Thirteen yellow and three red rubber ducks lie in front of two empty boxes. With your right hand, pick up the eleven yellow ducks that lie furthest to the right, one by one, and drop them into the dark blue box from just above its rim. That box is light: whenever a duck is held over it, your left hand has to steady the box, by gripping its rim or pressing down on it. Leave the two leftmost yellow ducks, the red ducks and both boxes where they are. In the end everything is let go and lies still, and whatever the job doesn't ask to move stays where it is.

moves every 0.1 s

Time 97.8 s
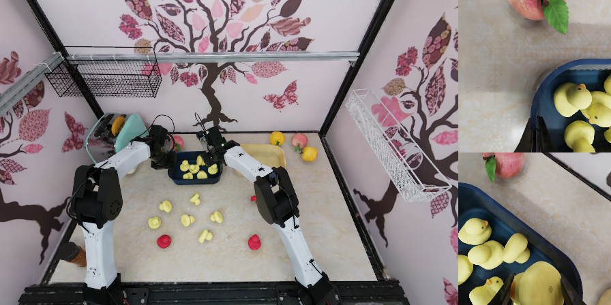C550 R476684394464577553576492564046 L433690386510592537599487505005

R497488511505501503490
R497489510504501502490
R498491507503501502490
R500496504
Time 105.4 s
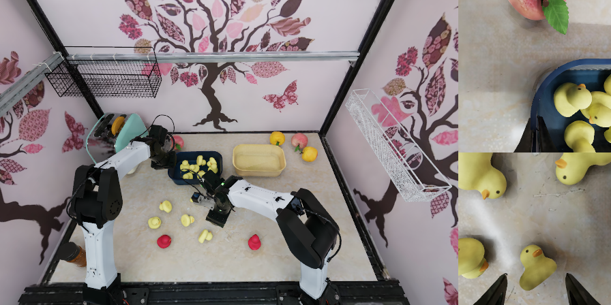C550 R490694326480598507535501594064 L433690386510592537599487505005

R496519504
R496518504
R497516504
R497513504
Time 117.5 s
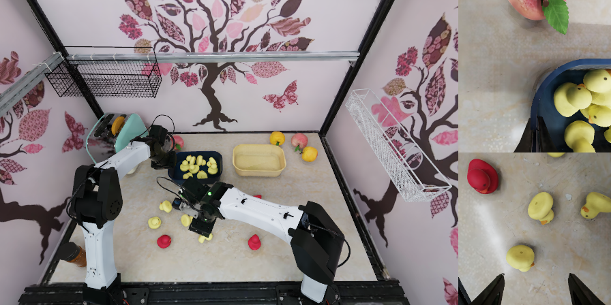C550 R477679315474596512529496596070 L433690386510592537599487505005

R507514482494497495500
R506512483495497495500
R506511483495497495500
R506511484495497495500
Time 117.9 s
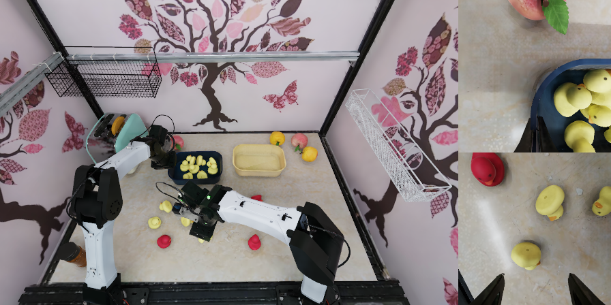C550 R478682312476597509526498596070 L433690386510592537599487505005

R507511484495497495500
R507510487495498496500
R506509489496498496500
R505507490496499497500
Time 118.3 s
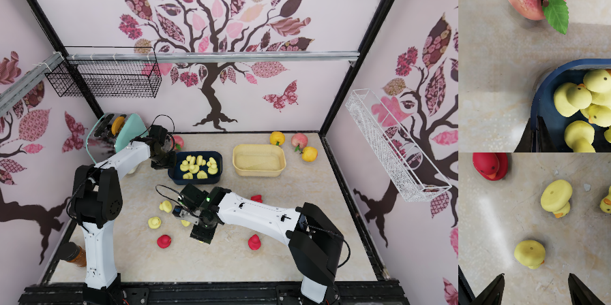C550 R478683310477597508525498597070 L433690386510592537599487505005

R505506491496499497500
R505506491496499497500
R504506492496499497500
R504505492497499497500
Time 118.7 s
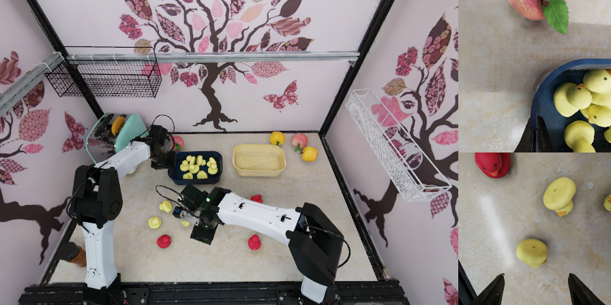C550 R479683309478597506525500597070 L433690386510592537599487505005

R503505494498499497500
R502504497
R502504499
R501503501
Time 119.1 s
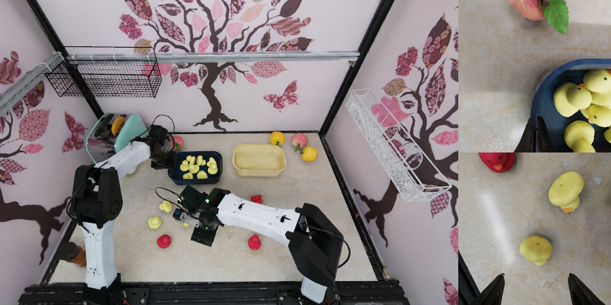C550 R480683308479598505524500597070 L433690386510592537599487505005

R500503501
R500503501
R500503501
R500503501
R500503501
R500502501
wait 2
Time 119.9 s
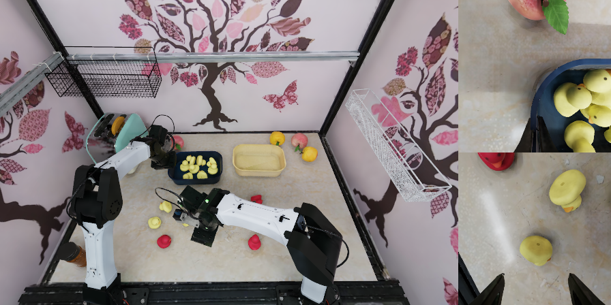C550 R480684308480598504524501597070 L433690386510592537599487505005

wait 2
R498510501
R496520502
R496519501
R494520502
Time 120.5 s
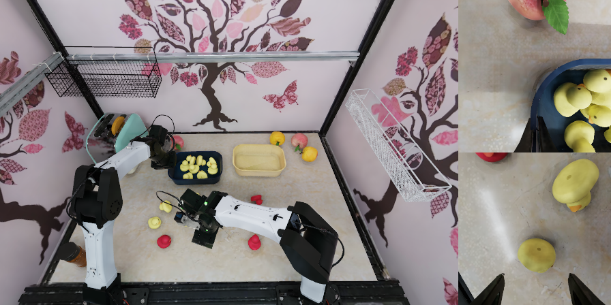C550 R480689308482598503524501597070 L433690386510592537599487505005

R492516503
R491516503501500503500
R493512501
R493510501
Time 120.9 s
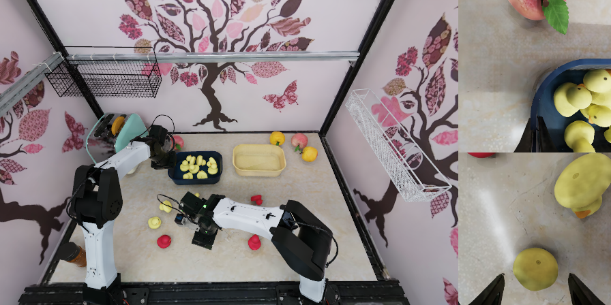C550 R479694308482598503524501597070 L433690386510592537599487505005

R493508501
R493509500
R495511500
R495510499
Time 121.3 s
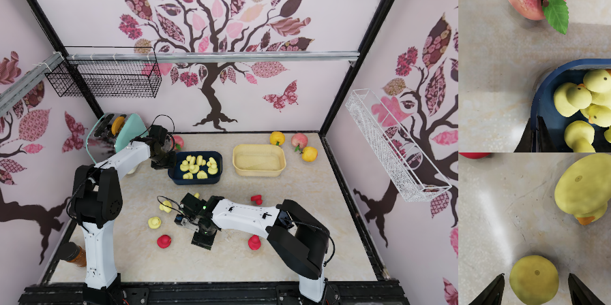C550 R478697309481598504524501597070 L433690386510592537599487505005

R494510499
R494508499
R495505499
R496502498
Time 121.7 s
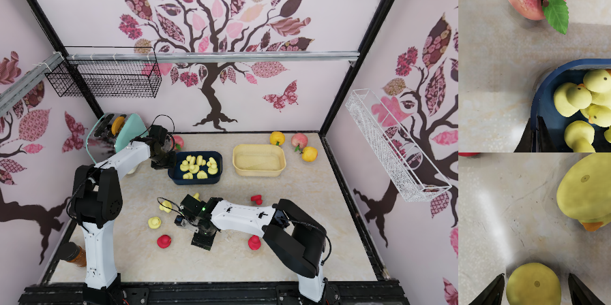C550 R478699309481598504524501597070 L433690386510592537599487505005

R497501498
R497501498
R498501498
R498500498
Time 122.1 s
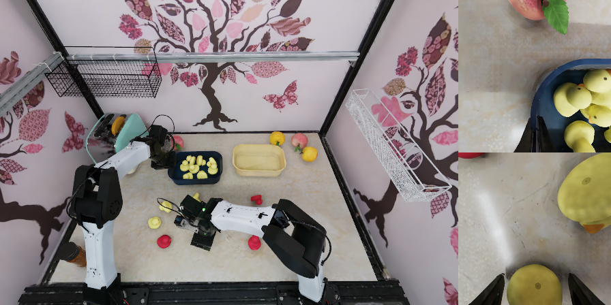C550 R477699309480598504524501597070 L433690386510592537599487505005

R498500498
hold
hold
hold
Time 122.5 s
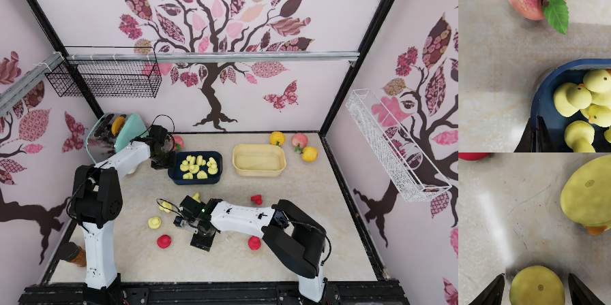C550 R477699308480598504524501597070 L433690386510592537599487505005

hold
hold
R501500501500500500460
R500500501500500500460
R501500501500500500460
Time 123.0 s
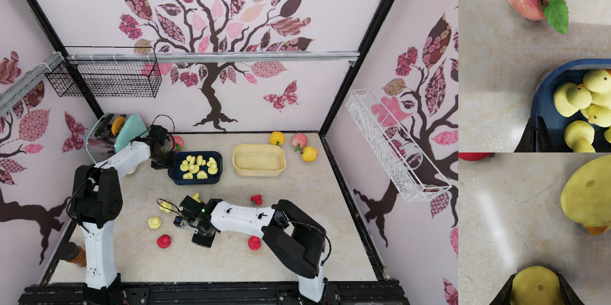C550 R477699308480598504524501597043 L433690386510592537599487505005

R501500501500500500460
R501500501500500500460
R500500501500500500460
R500500500
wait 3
R500486501
R500472501
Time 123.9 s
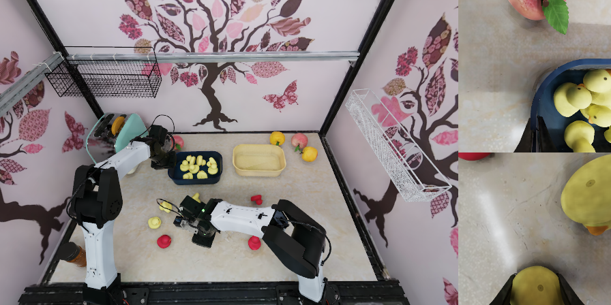C550 R477699308480598504524501597043 L433690386510592537599487505005

R499459505501501501490
R496448509503502503490
R495445516505504506490
R496446522506506506490
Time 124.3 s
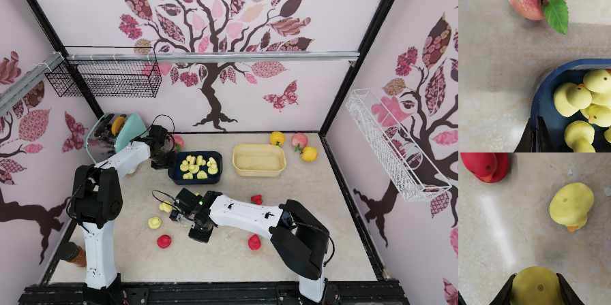C550 R475689310478597505525501597043 L433690386510592537599487505005

R497454531506508506490
R495460536507509506490
R495468539507509506490
R493474541507509505490
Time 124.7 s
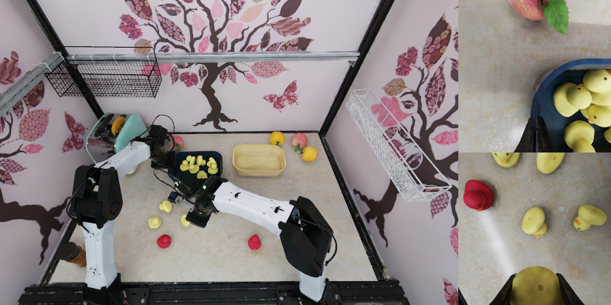C550 R472679319472595511532498595043 L433690386510592537599487505005

R492483543506509505490
R491489545506509504490
R491493546506509505490
R488491548507509506490
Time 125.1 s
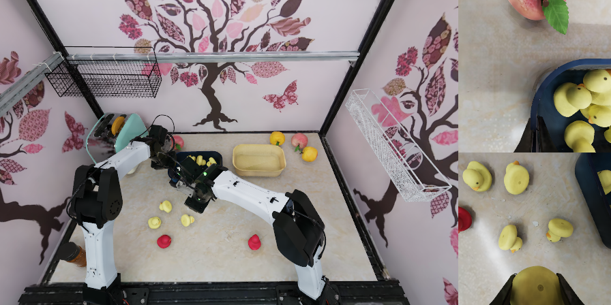C550 R470676333469593517540496591043 L433690386510592537599487505005

R486490549508509507490
R485490550509509507490
R485491551509509508490
R486493551509509508490
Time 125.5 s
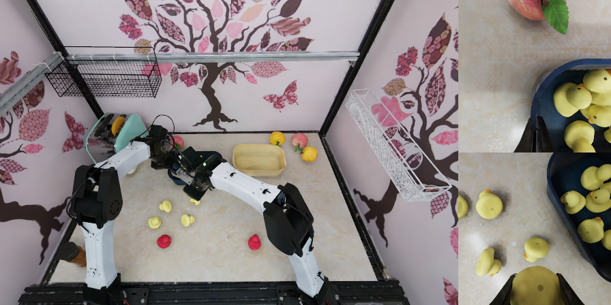C550 R466677346465591524547494588043 L433690386510592537599487505005

R486494552509509508490
R486494552509509508490
R488492538508507506490
R489493535507507506490
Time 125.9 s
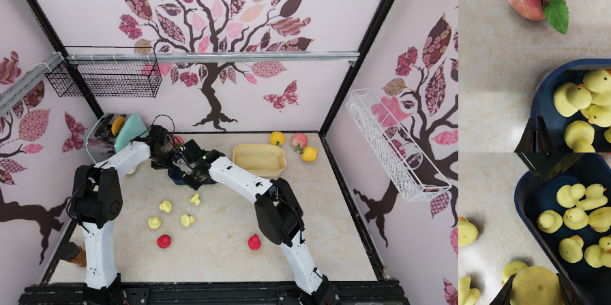C550 R464678358463588530553493584043 L433690386510592537599487505005

R490493533507507506490
R489494535507507506490
R493495529506506505490
R495496525506505504490
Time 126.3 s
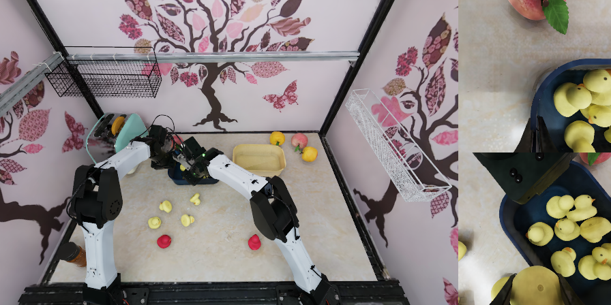C550 R461680365461586534557493582043 L433690386510592537599487505005

R495495522506505504490
R493494523506505504490
R494495523506505504490
R495495522506505504490
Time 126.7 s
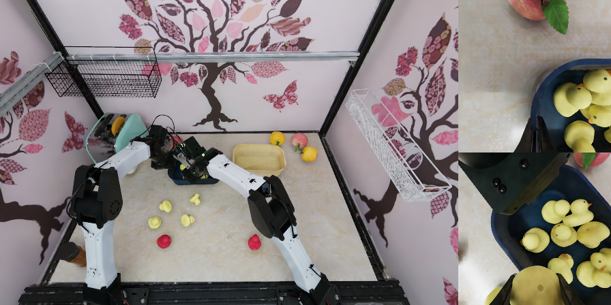C550 R460681368461584536559493580043 L433690386510592537599487505005

R496495520506504504490
R495495520506504504490
R495495520506504503490
R496495517505504503490
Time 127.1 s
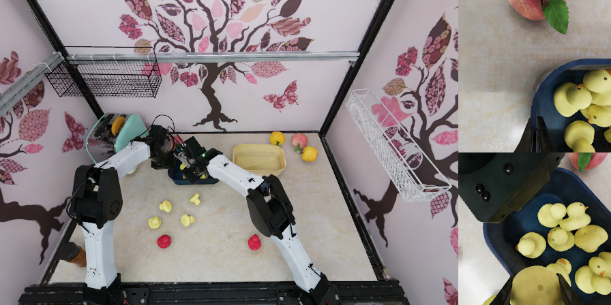C550 R460682370460583538560493580043 L433690386510592537599487505005

R497492515505504503490
R498490513505503503490
R498490513505503502490
R499490512504503502490
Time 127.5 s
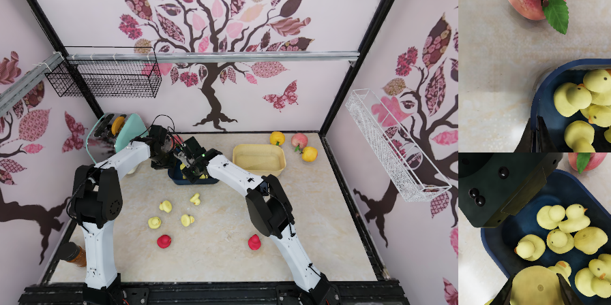C550 R459683371460583539561492579043 L433690386510592537599487505005

R499490512504503502490
R499492510504502502490
R499496507503502501490
R499499503
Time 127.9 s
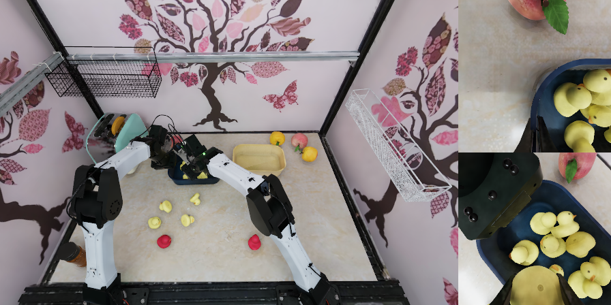C550 R459680374459581543563491577043 L433690386510592537599487505005

hold
hold
hold
R498499499
hold
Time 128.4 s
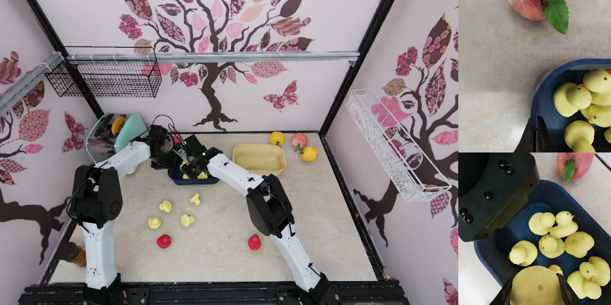C550 R459681374460581543563490577043 L433690386510592537599487505005

hold
hold
hold
hold
R500501499499500500522
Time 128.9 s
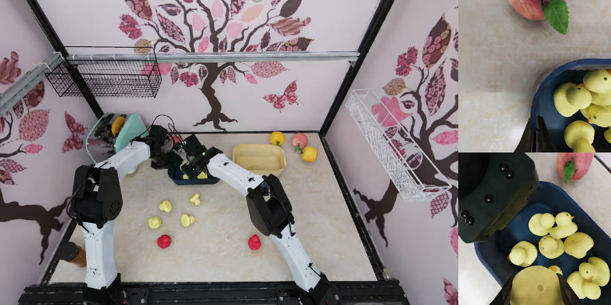C550 R459680374460580544563490577043 L433690386510592537599487505005

R500501499499500500522
R500501499499500500520
hold
hold
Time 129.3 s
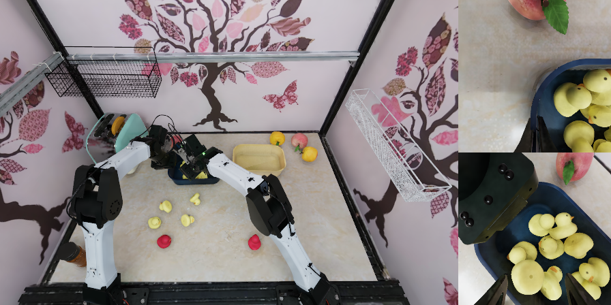C550 R459680374460580544563490577063 L433690386510592537599487505005

hold
R503496489496506499500
R505491479492513498500
R508488470489519497500
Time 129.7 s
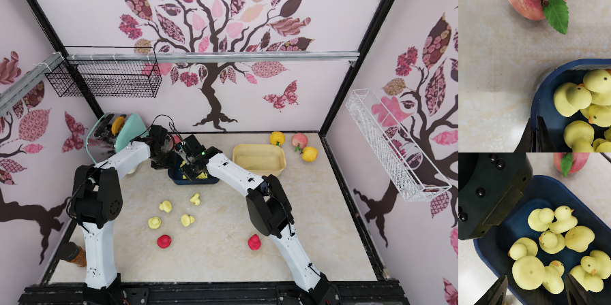C550 R460680372463583542568493573063 L433690386510592537599487505005

R507484462488522497500
R509486458488524497500
R514488458488526496500
R517490460488527496500
